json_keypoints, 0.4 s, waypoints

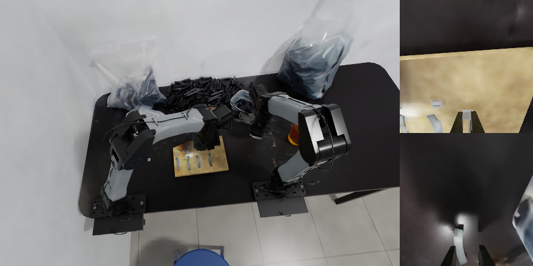R 252 -270 29, 7 -1 -100, 82 -56 6, 25. L 191 -48 42, 0 -4 -100, 2 -100 4, 10. Camera -173 3 854, 47 -3 -88, -10 -100 -2
{"right": {"points": [243.5, -269.1, 148.7, 234.1, -257.2, 27.6, 270.9, -282.4, 30.5]}, "left": {"points": [190.5, -43.5, 161.5, 191.1, -63.2, 42.2, 190.4, -33.2, 41.0]}}

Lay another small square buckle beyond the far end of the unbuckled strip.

{"right": {"points": [237.6, -271.9, 144.6, 226.0, -259.6, 23.7, 263.3, -284.7, 25.9]}, "left": {"points": [188.6, -50.4, 155.4, 190.1, -63.2, 35.7, 189.5, -43.2, 35.3]}}
